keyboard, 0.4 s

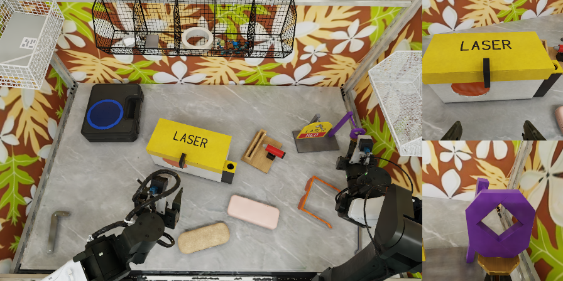R 473 723 364, 21 10 97, 96 -21 -18, 7. L -99 644 186, 29 42 86, 95 0 -32, 56. Camera 834, 1 89 46, 100 -1 0

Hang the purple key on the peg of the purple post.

R> a1 w7 x7
